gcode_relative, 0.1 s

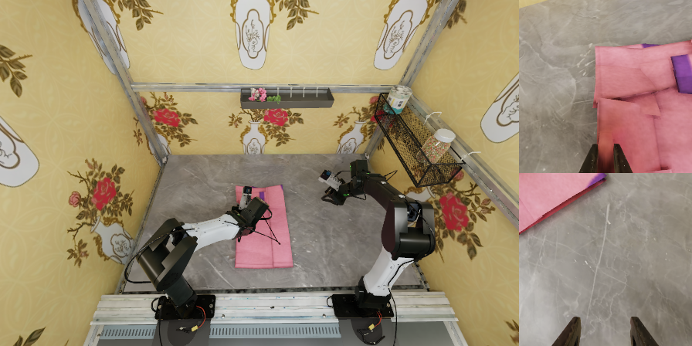R 406 -246 92, 32 51 -80, 83 -55 -2, 40. L 346 126 89, 75 19 -63, 3 -97 -25, 12. Camera -122 50 877, 64 0 -77, -1 -100 0

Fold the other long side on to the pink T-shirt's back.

T1 G91 G1 X0.0 Y0.0 Z0.0 A0.0 B0.0 C0.0 S40.3
T2 G91 G1 X0.0 Y-13.2 Z5.6 A1.4 B0.3 C-0.1 S0.0
